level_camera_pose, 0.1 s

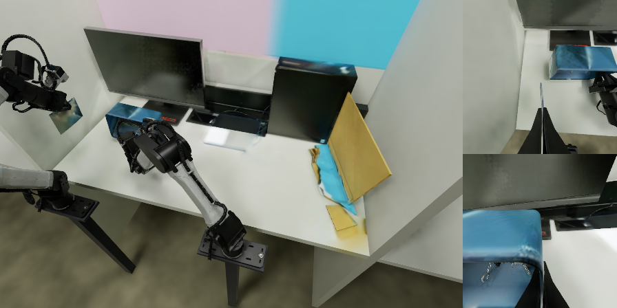R -320 699 759, 19 16 97, 97 11 -21, 2. L -585 518 702, 12 79 60, 97 3 -23, 2. Camera 767, 0 74 67, 100 0 0
R420675440519516597597511479002 L354629425512579560597503477002

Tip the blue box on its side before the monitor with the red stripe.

R420674440525509596596508474000 L356632424515582555597500474000
